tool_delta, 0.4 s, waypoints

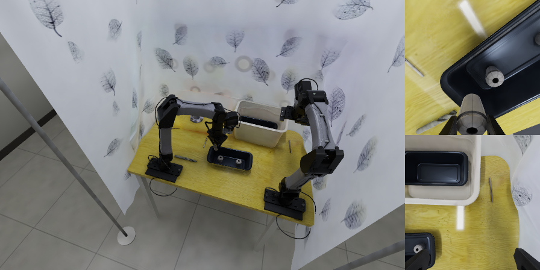R 445 688 738, 14 89 43, 96 -1 -29, 92. L 82 878 744, 1 100 0, 62 -1 -79, 33. Camera 998, 0 73 68, 100 0 0

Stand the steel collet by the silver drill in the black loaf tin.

R500500500 L546577523498504528467
